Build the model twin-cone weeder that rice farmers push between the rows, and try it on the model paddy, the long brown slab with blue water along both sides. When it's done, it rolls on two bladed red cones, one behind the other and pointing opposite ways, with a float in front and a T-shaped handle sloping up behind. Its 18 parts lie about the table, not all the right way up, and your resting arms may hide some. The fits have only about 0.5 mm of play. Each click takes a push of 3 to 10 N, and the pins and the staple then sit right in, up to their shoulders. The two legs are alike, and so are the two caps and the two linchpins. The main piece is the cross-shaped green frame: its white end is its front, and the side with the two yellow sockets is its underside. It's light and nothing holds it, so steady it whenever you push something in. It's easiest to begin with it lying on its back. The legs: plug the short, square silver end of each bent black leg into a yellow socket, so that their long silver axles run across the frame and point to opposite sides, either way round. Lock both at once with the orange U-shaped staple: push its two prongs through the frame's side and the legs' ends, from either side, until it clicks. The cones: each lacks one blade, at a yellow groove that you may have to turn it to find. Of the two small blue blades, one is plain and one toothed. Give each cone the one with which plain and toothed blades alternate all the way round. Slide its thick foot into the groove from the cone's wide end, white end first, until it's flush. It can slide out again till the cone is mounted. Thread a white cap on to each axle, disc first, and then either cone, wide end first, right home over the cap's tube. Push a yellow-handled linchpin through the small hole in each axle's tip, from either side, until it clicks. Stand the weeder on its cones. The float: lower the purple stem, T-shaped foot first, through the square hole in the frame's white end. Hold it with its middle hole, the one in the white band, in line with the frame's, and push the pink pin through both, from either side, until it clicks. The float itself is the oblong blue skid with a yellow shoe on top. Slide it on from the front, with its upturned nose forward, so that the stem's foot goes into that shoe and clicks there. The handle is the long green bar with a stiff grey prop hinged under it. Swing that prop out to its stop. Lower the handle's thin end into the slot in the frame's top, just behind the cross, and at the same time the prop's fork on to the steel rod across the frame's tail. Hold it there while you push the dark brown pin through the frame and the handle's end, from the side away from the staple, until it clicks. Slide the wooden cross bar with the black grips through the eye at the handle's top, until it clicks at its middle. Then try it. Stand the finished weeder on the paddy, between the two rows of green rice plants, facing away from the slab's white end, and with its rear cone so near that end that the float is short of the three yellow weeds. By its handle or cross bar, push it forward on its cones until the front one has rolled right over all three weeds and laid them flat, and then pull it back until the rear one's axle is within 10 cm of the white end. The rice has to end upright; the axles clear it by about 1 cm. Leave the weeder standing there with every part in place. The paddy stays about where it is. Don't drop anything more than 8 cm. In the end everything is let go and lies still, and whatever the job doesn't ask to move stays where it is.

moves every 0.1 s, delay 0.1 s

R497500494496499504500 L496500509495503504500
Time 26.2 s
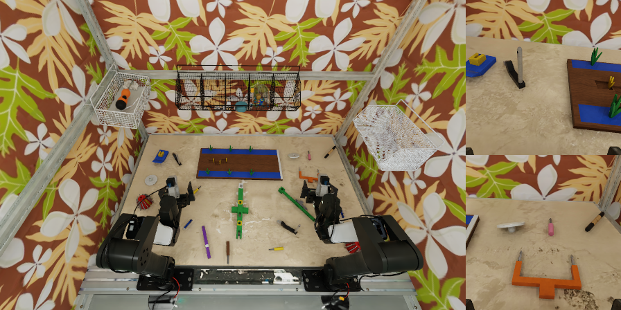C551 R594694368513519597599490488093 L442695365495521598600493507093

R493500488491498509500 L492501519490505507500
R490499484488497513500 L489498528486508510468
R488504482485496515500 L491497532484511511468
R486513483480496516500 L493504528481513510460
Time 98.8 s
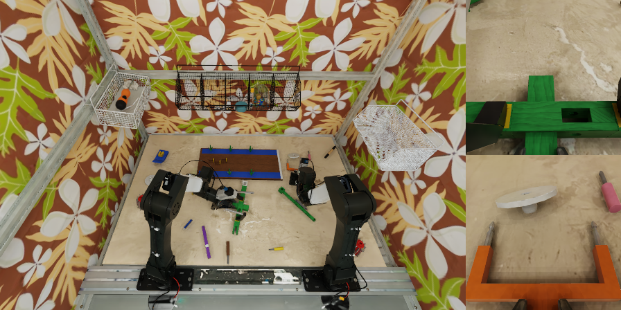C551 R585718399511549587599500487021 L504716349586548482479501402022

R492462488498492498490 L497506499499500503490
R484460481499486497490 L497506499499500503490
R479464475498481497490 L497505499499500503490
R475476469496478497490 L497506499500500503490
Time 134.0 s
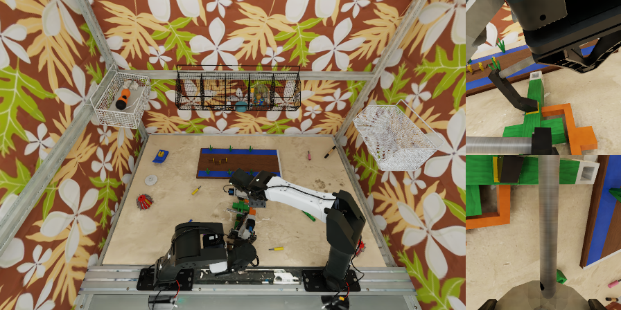C551 R529695352518587546504453588060 L513703332515511598596524482011

R500499503 L498506500499501504500
R499499505 L498506499499501504500
R497500505 L498506499499501504500
R497502504 L498506500499501504500
R498502502 L498506500499501504500
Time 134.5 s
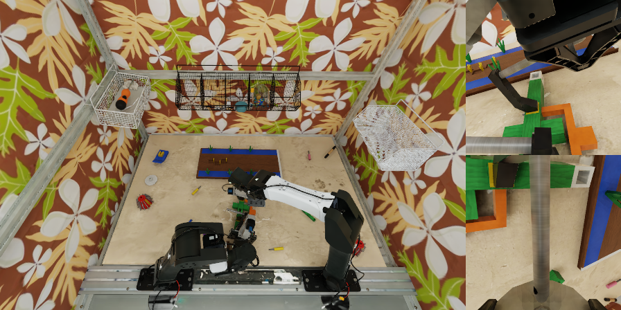C551 R528695354518587546504452588060 L513703332515511598596524482011

L498506499499501504500
L498506499499501504500
L498506499499501504500
L498506500499501504500
L498506500499501504500
L498506499499501504500
L498506499499501504500
R499501501 L498506499499501504500
R497501501 L498506499499501504500
R497501501 L498506500499501504500
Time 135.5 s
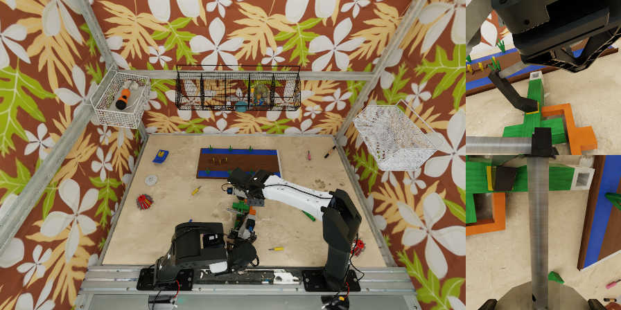C551 R528695354519587546504452588060 L513703332515511598596523482011

R498500500 L498506499499501504500
L498506499499501504500
L498506499499501504500
L498506499499501504500
L498506499499501504500
L498506499499501504500
L498506499499501504500
R497500499 L498506499499501504500
R496501500 L498506499499501504500
R494502501 L498506499499501504500
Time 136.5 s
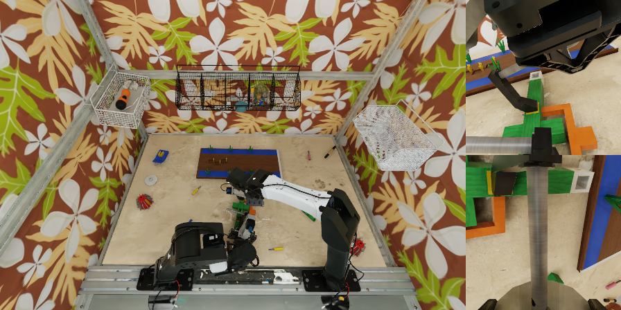C551 R527695354519587546504452588060 L514703332515511598596523482011

R494503501 L498506499499501504500
R497502501 L498506499499501504500
R499501500 L498506499499501504500
L498506499499501504500
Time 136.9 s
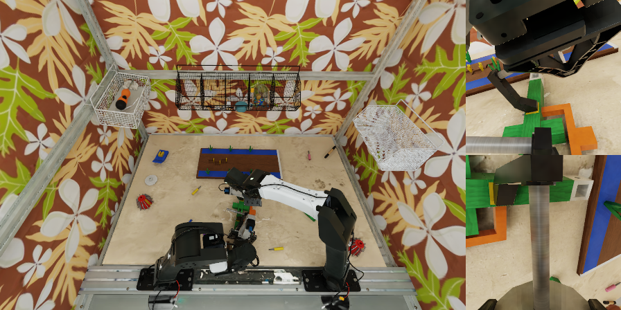C551 R525696354519587546504452588060 L514703332515511598596523482011

L498506499499501504500
L498506499499501504500
L498506499499501504500
L498506499499501504500
L498506499499501504500
R498501500 L498506499499501504500
R495502501 L498506499499501504500
R493503501 L498506499499501504500
R492503501 L498506499499501504500
R493503501 L498506499499501504500
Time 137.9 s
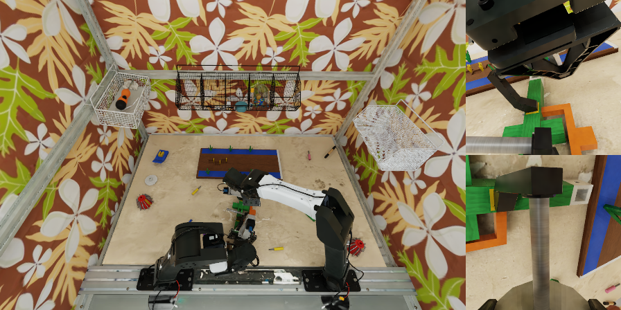C551 R523696355519587546504452588060 L514703332515511598596523482011

R493503501 L498506499499501504500
R493503501 L498506499499501504500
R492503501 L498506499499501504500
R491504501 L498506499499501504500
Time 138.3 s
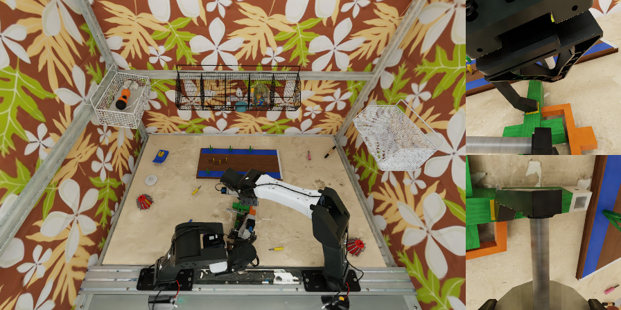C551 R522697355520586546503452588060 L514703332515511598596523482011

R490504501 L498506499499501504500
R489504501 L498506499499501504500
R489504501 L498506499499501504500
R489504501 L498506499499501504500
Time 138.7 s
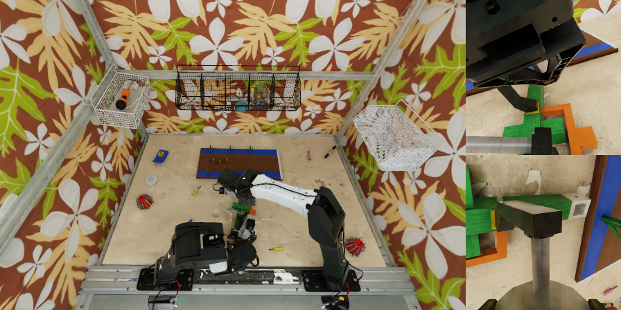C551 R520697356521586547503452588060 L514703332515511598596523482011

R488505501 L498506499499501504500
R492504500 L498506499499501504500
R494503500 L498506499499501504500
R495503500 L498506499499501504500
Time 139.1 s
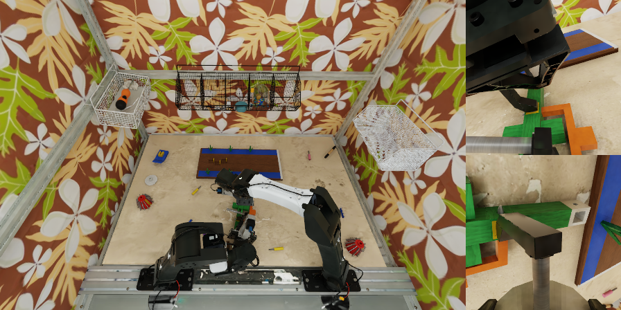C551 R518698356521586547503452588060 L514703332515511598596523482011

R496502500 L498506499499501504500
R496502500 L498506499499501504500
R496502500 L498506499499501504500
R496502500 L498506499499501504500
R496502500 L498506499499501504500
R496502500 L498506499499501504500
R496502500 L498505499499501504500
R496502500 L498506499499501504500
R497502500 L498505499499501504500
R498501500 L498506499499501504500
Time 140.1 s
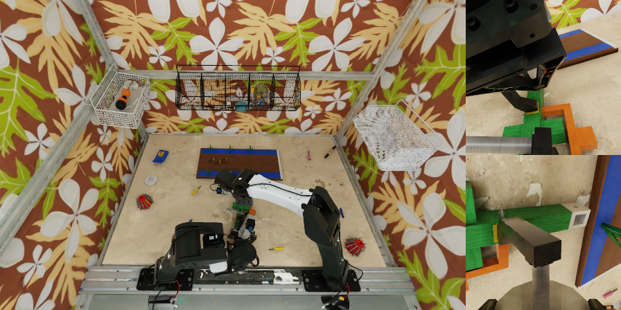C551 R517698356520586547504452587060 L514703332516511598596523482011

L498506499499501504500
L498506499499501504500
L498506499499501504500
L498506499499501504500
R499500500500500500516 L498506499499501504490
R500500501500500500516 L498505499499501504490
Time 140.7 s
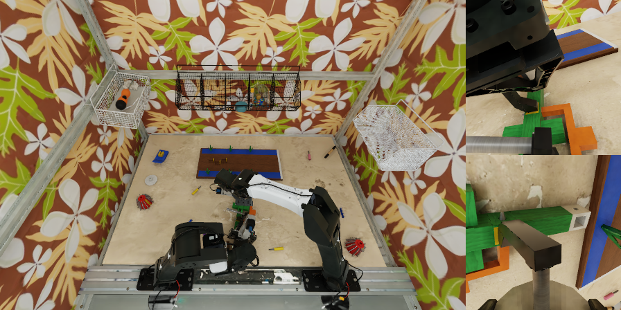C551 R517698356519586547504452588065 L514703332516511598596523482010

R501500501500500500510 L499503499500500502521
L500500499500500500521
R500495497 L499499493500500500517
R499490494 L498494487
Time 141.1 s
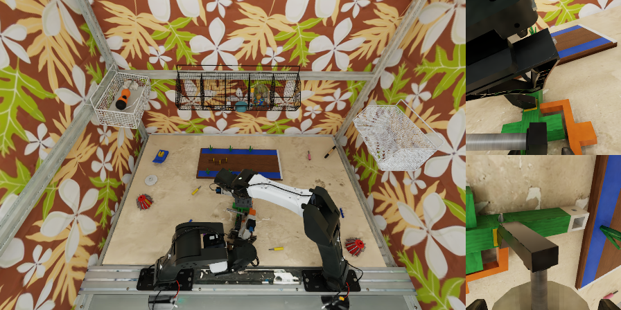C551 R516698356519586547504452587075 L514705332516513598595526481030

R497479487 L496491475501499497500
R497471481 L493487465501499496500
R500469479498501500500 L488484464501498496500
R505471479497503502500 L482485469500496497500
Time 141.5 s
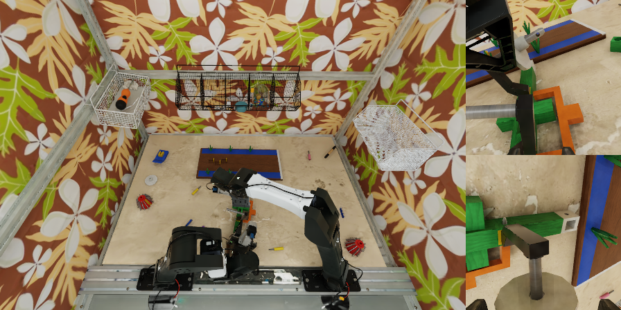C551 R512691353515586548505450587075 L514704323520515597594526476030

R511480482495504507500 L468491490496497503500
R514484484494505513500 L459494508492499509500
R512485488495504512500 L466496512493500508500
R510487490496504515500 L469499515491503510500
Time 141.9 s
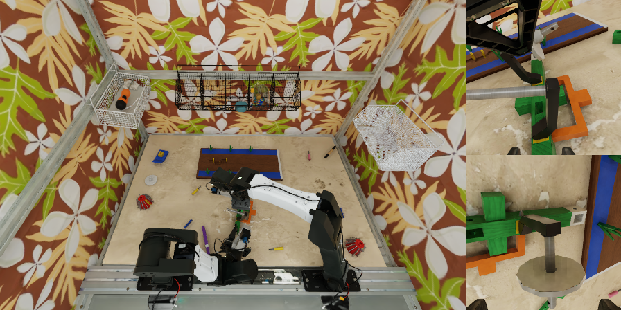C551 R513687347510590543511456589075 L503702323517524596593529476030

R507492494496505517500 L472501515489506512500
R508496495496505514500 L477500512491506510500
R506493495497504516500 L477498513490507511500
R503492495497504519500 L476501514489510514500
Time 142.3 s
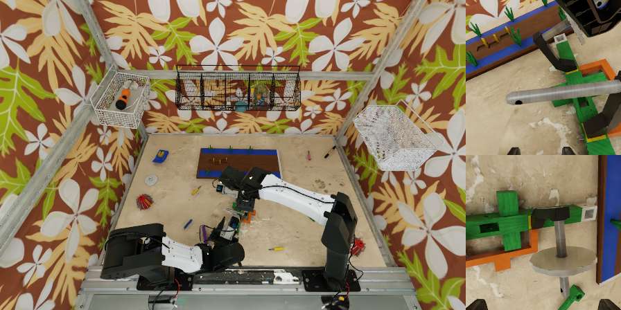C551 R515687346502592539518461590075 L496703327517535592590533471030

R505493495498503515500 L479501511491509512500
R504492496498503517485 L478500512490510513500
R502493496498503519485 L478503512488512515500
R503495496498502516492 L480501511491510512500
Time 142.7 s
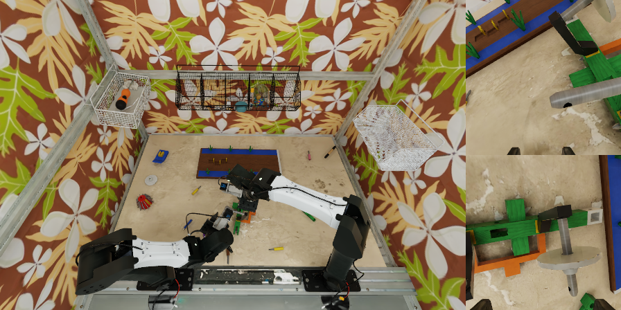C551 R516688344490593536526468591061 L485703334515549586584539463030

R502493496499502518484 L481499511491512512500
R500492496499502521484 L482499512489514514500
R502494495499502518491 L485496513492511511500
R502492496499501521500 L488490515492513510500
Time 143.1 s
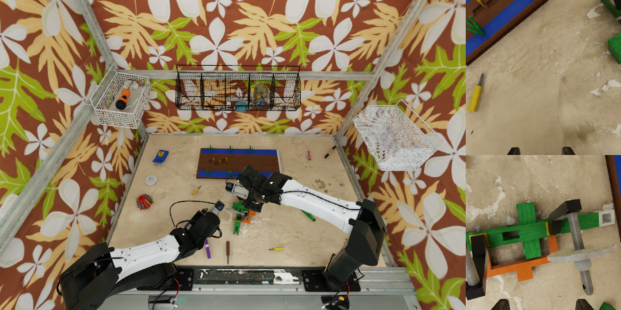C551 R519688342478592533532475591045 L473706338510563577578543455030

R499492495499501524500 L487489518491515511500
R500494495500500521500 L488487517494512508500
R499492495500500522500 L487487519494513509500
R496491496501499525500 L485491518492515511500
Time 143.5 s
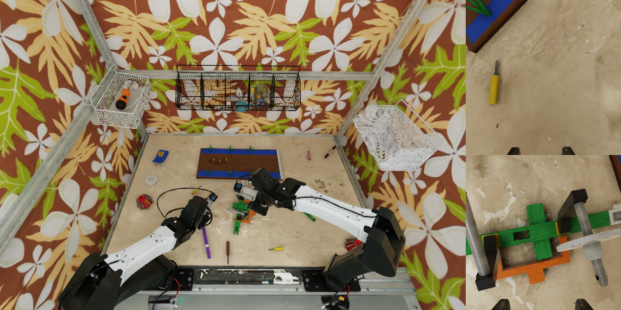C551 R520689339462587531537484591044 L465706343508575566570543443030

R498492497501499521500 L487490518494512509500
R498492496502498523500 L485488521494513510500
R496491495503496525500 L483489522493515512500
R498492495503497521500 L485488521496512510500
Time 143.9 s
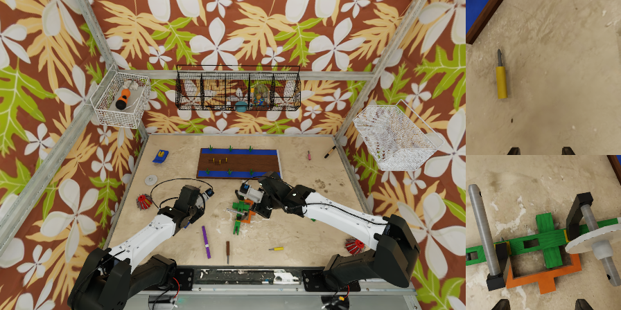C551 R521691337449581530539491592044 L458707347504583556563541434030

R497490495503496522500 L482488523495512511500
R495488496505495525500 L479489523493513512500
R497490496504496521500 L482489522495511510500
R498491495505495522500 L478489524495511511500
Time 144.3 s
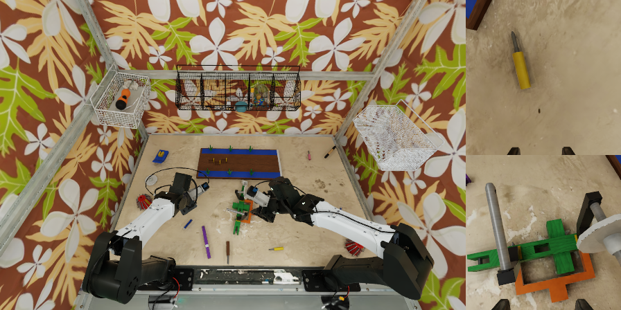C551 R523694335436572528538498592044 L449706353498589546555539426030

R496488495506493524500 L476491523492513513500
R498489496506494520500 L480491522494511511500
R498489494507493521500 L477491523494511512500
R497487494509492523500 L472491522492512514500
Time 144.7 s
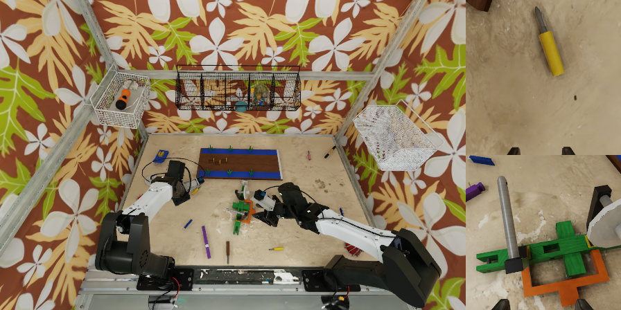C551 R523695333425560526535503594044 L443706358494593536546534418030

R499489494508493520500 L475491520494509512500
R500490493509492520500 L472491522493510514500
R498487494511491522500 L470492521490511515500
R500490494509492518500 L474493520492509513500
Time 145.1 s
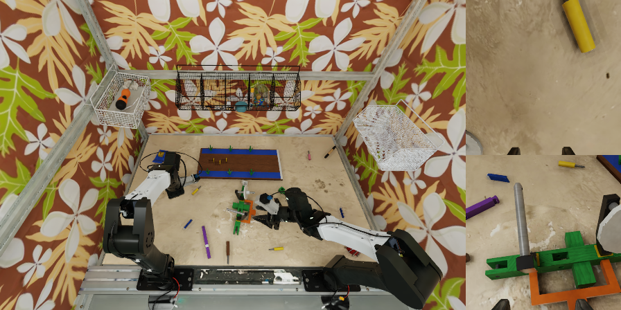C551 R524696331415546524529504596044 L434706364487596525538528412030

R501496492509491517500 L470493521491509514500
R501496492511490519500 L467493519489510515500
R502497492510492516500 L473492518492509513500
R501491494509494512500 L469493519491509514500
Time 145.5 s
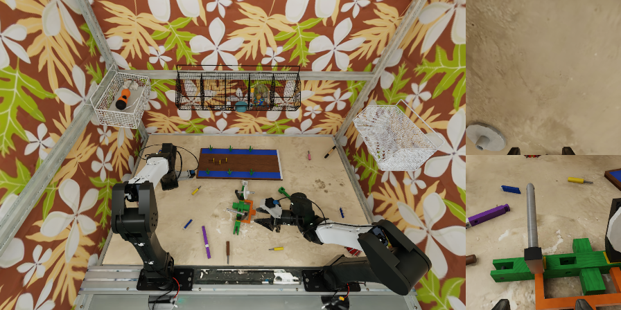C551 R525702329409536519523507597044 L425706371478596516530522407030

R498478498511495510500 L467493518488510516500
R499480499509497508500 L473493518491509514500
R501488498505498505500 L471493517490508514500
R502492498504499503500 L473492512489508513500
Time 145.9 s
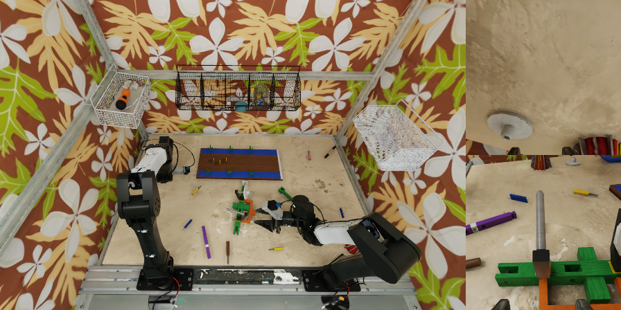C551 R524698329406528518520502598044 L417706375468595507523515404030

R503494498503499502500 L472492516490508513500
R503495498503499502500 L479494511493507511500
R503495498503499502500 L482494507493507510500
R503495498503499502500 L484493507493506509500
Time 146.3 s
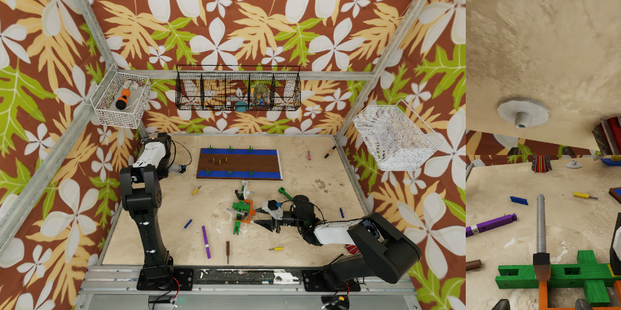C551 R524698329406528518519502598044 L410706379460592500518507402030

R503495498503499502500 L484492511495506509500
R503495498503499502500 L485493509495505508500
R503496498502500502500 L487494507495505508500
R502497497 L488494508496505507500
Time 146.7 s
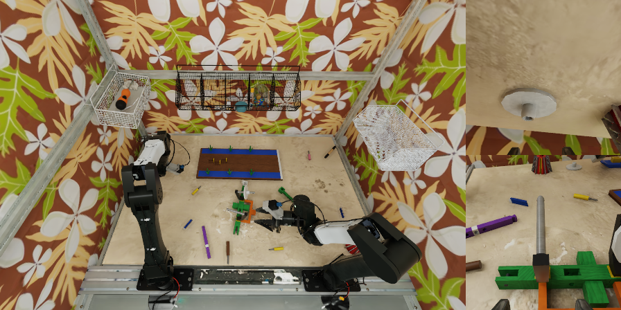C551 R524698329405527518519501598044 L406705381456590496515504401030

R501497498 L488494508496505507500
R501497499 L488494507496505507500
R501497499 L490494507497504506500
R501498499 L493495505498504505500
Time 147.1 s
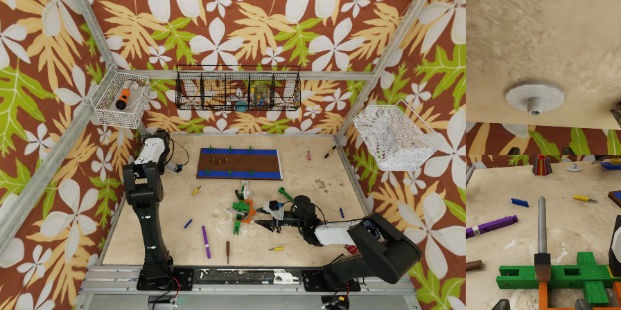C551 R524697329405527518519501598044 L404705383454588494514501401030

R501498499 L496495504499503504500
R501498499 L497495504499503504500
R501498499 L497495504499503504500
R501498499 L497495505500503504500
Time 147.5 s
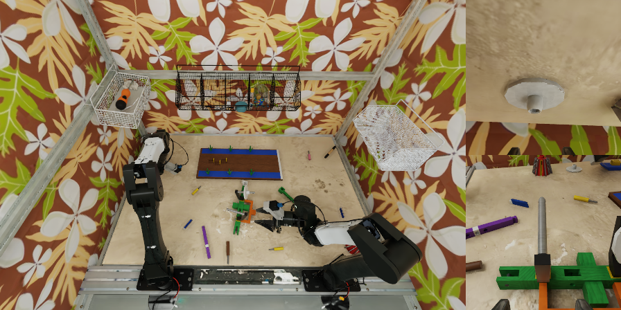C551 R524697329405526518519500598044 L404705382453588493513500401030

R501498499 L497495505500503504500
L497495505500503503500
L497495505500503503500
L498495505500503503500
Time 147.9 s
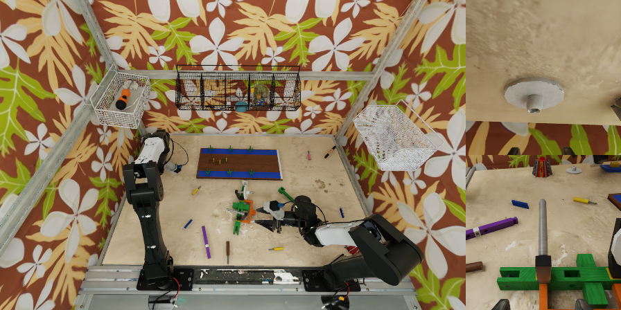C551 R524697329405526518519500598044 L404705382453588493513499401030

L498495505500503503500
L498495505500503503500
L498495505501503503500
L498495505501503503500
L498496505501503503500
L498495505501503503500
L498495505501503503500
L498495505501503503500
L497495505501503503500
L497495505501503503500
L498496505501502503500
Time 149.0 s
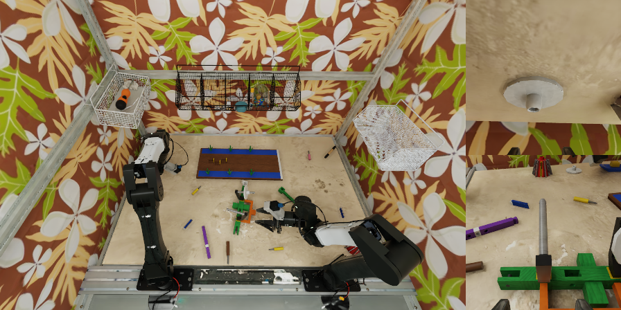C551 R525697329405526518519500598044 L403705382453588493513499401030

L498496505501502503500
L498496505501502503500
L498496505501502503500
L498496505501502503500
L499496505501502503500
L499496505501502502500
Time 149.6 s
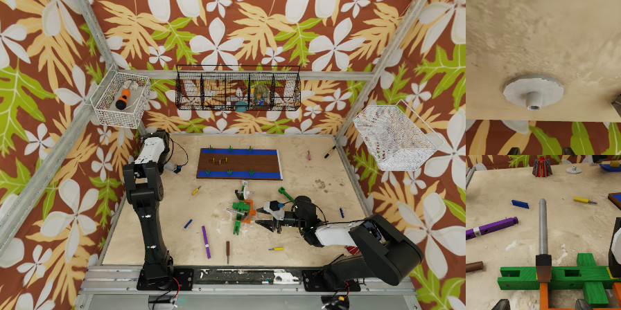C551 R525697329405526518519500598044 L403705382451587493512499401030

L500497505
L501498505
L501498505
L501498504
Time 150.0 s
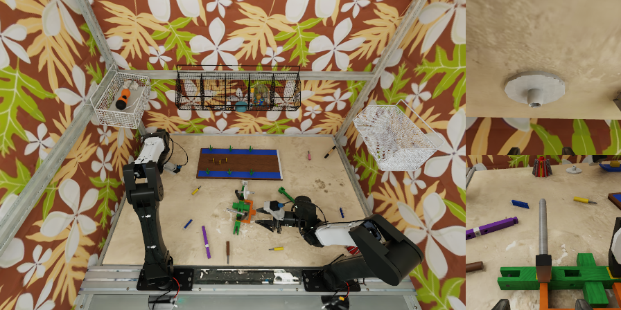C551 R525697329405526518519500598044 L403704383451587493511499401030

L501498504
L501499504
L501499504
L500501504
L499504504501500501500
L497507504501499501500
L496509504
L496511503501498501500
L495510502
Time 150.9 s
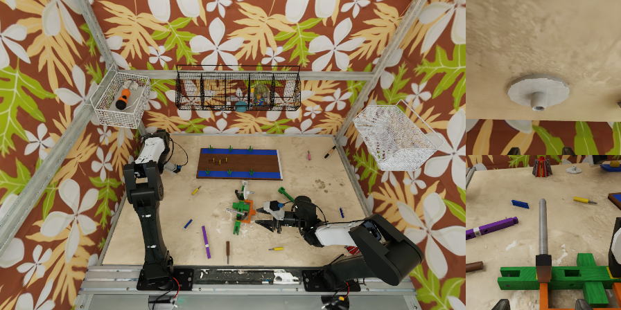C551 R525697329405526518519500598044 L402706383451587494511499401030

L494510501501497501500
L494512500
L495514499499497500500
L495515499500497500500
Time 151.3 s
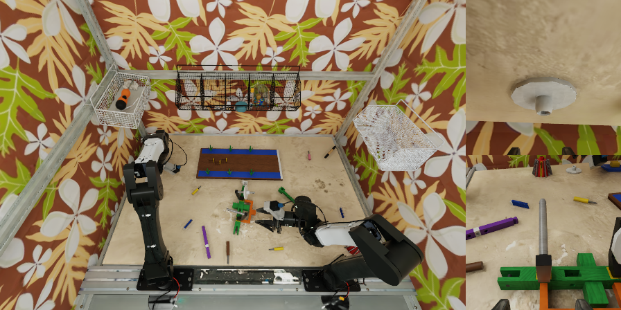C551 R525697329405526518519500598044 L401708384450587494513500401030

L495514499500497500500
L495513499500497500500
L496513499500497500500
L496514498500497500500
